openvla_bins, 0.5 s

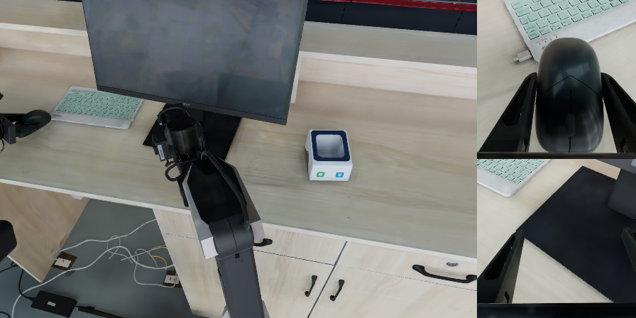R -159 -66 849, -37 -48 80, 92 -30 25, 84. L -553 -101 920, 56 -27 78, 79 46 -40, 53. Camera 690, -1 -64 -77

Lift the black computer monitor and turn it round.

134 117 138 147 152 164 204 91 94 158 128 97 93 29
